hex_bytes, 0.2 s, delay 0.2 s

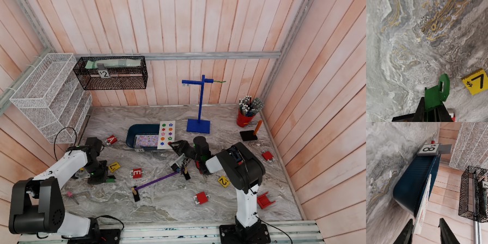R -54 798 498, -83 27 49, -32 -95 -1, 33. L -372 833 338, 1 100 0, -11 0 99, 14. Camera 893, 0 77 64, 100 0 0

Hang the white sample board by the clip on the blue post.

8048117F6800800800FFF800800800800800800F4D
